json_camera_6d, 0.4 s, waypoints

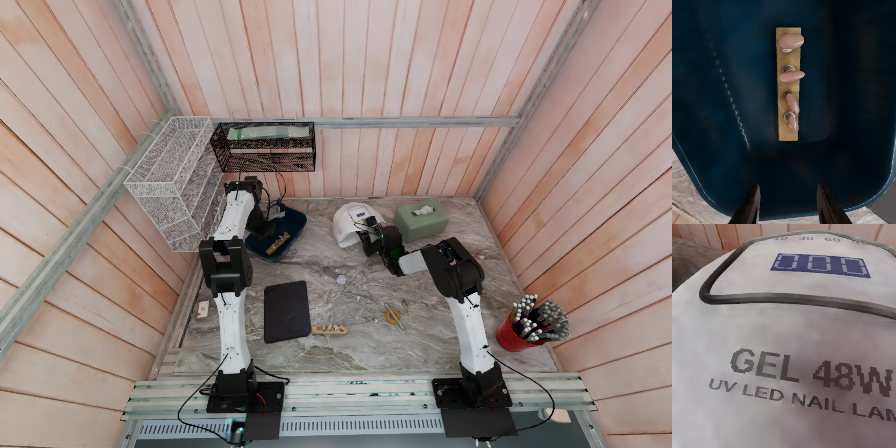R 109 47 1068, -50 -34 80, 84 -42 35, 17. L -256 47 968, 5 58 81, 78 48 -40, 38. Camera 871, 0 -64 -77
{"right": {"position": [0.109, 0.047, 1.068], "rotation": [-0.214, -0.842, -0.495, 0.839, -0.419, 0.349], "gripper": 0.017}, "left": {"position": [-0.256, 0.047, 0.968], "rotation": [0.621, -0.655, 0.431, 0.782, 0.479, -0.398], "gripper": 0.038}}

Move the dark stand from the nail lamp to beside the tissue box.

{"right": {"position": [0.211, 0.134, 0.968], "rotation": [-0.147, -0.869, -0.472, 0.925, -0.291, 0.246], "gripper": 0.000}, "left": {"position": [-0.256, 0.047, 0.968], "rotation": [0.619, -0.657, 0.430, 0.783, 0.478, -0.397], "gripper": 0.038}}
